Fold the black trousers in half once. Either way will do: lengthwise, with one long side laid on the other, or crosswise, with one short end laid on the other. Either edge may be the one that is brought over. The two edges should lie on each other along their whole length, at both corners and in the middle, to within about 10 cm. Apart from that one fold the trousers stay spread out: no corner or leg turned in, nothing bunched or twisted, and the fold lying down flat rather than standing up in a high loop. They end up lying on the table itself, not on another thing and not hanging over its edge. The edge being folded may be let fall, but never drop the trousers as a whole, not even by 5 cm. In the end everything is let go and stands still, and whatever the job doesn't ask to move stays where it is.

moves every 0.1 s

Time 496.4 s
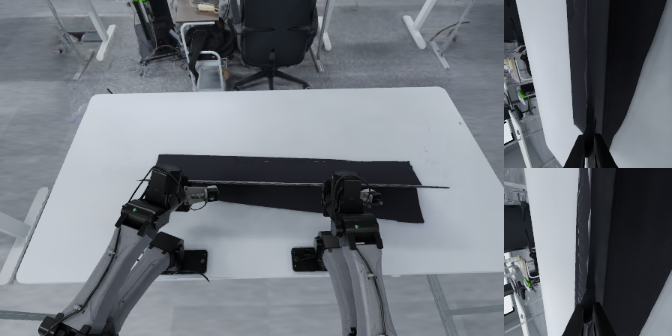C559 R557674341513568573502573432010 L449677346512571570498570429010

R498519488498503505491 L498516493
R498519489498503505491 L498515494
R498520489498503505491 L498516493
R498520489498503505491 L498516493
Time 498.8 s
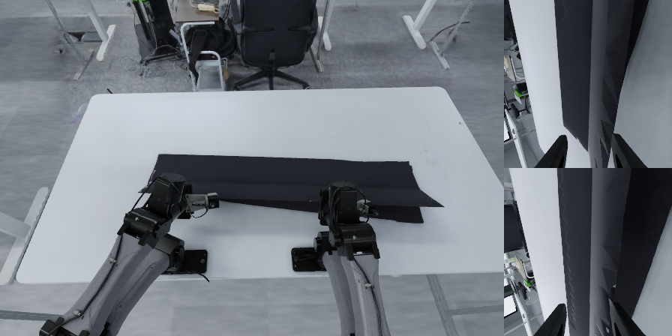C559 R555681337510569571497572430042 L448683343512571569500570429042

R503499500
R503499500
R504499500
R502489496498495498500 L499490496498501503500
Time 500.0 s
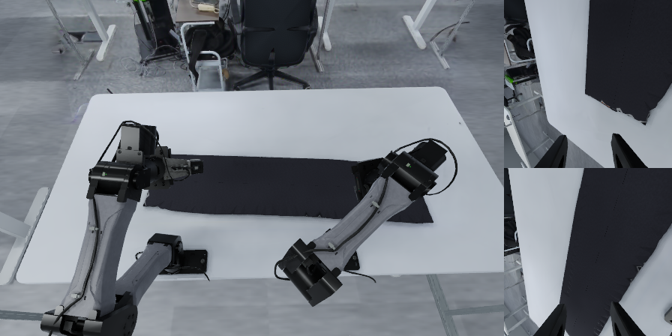C559 R568651337491583555522555420042 L438648348500580560503560420042

R503465503500479498500 L482480487486506502500
R495481498502487499500 L495496483489508501500
R484493494501491502500 L510509482490511499500
R486494496502494503500 L509508485492507499500
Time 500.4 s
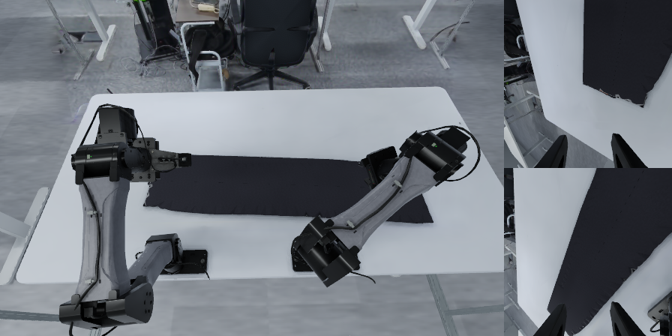C559 R571646338487584552533553422042 L433644347499584555500555416042

R489493498502495503500 L507505489493505499500
R490493499503496503500 L506504490494504499500
R491493499502497503500 L504503492496502499500
R491496498500498503500 L503500495
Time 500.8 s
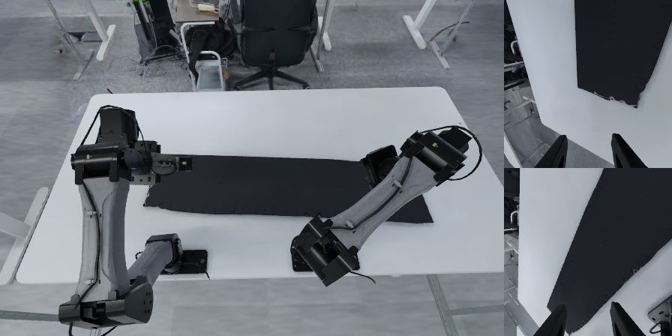C559 R571644339486583555536556425042 L435645344501586551498551414042

R491498496499499504500 L502499498
R492501495498500504500 L500499500
R492502495497500504500
R492502494497500504500
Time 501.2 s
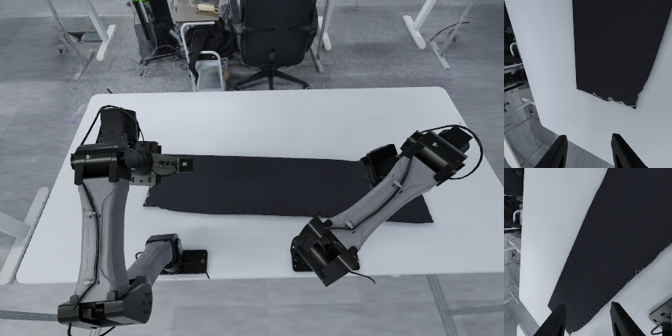C559 R571644339486582556537556426042 L435645344502586551497551414042

R492502494497500504500
R492503494497500504500
R492503494497500504500
R492502494497500504500
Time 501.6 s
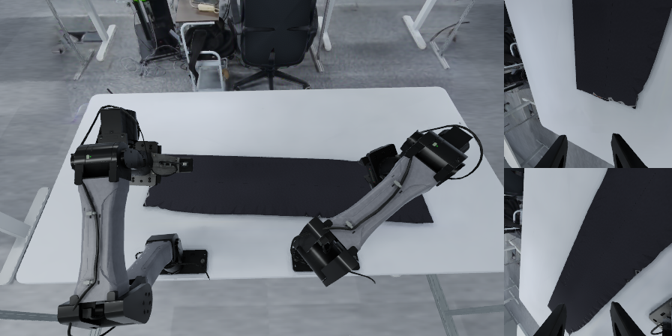C559 R570644339486582556537556426042 L435645344502586551497551414042

R492502494497500504500
R492502494497500504500
R493503494497500504500
R493503494497500504500
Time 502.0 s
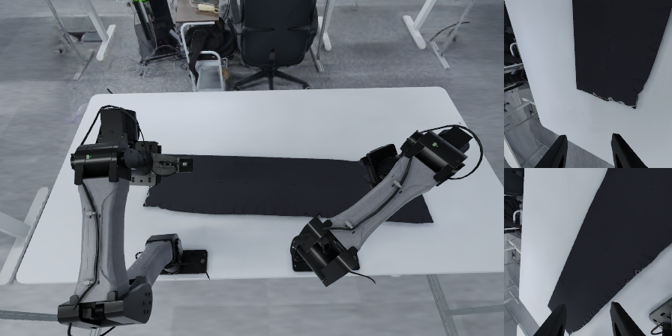C559 R570644339486582556537557426042 L435645344502586551497551414042

R493503494497500504500
R493503494497500504500
R493503495497500504500
R492503495497500504500
